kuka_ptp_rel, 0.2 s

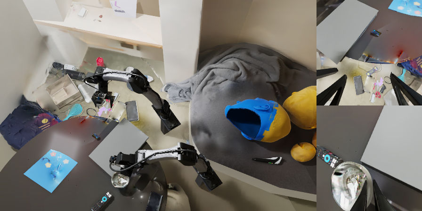R joints 148 116 93 -39 -5 19, -436 19 63, -47 17 -86, 69 68 -25, 11. L joints 133 122 111 -88 -38 -102, -335 439 104, -38 -51 -77, -79 61 -1, 92. Camera -489 -466 1821, 23 38 -90, 85 -53 0

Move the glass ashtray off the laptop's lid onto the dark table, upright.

R: PTP_REL {A1 6.71, A2 -0.98, A3 -1.24, A4 0.30, A5 3.51, A6 5.49}
R: GRIP(0.0)
